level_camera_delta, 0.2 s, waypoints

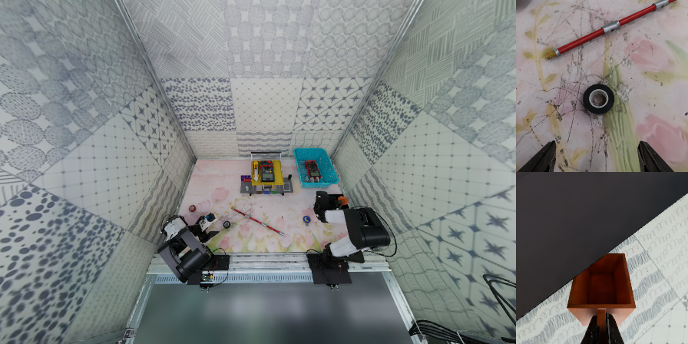R 495 793 409, 89 26 38, -17 -59 79, 6. L -243 817 272, 63 67 38, 52 0 -86, 69. Camera 887, 0 77 63, 100 0 0

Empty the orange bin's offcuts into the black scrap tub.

R497497509500498500494 L501500500500501501501
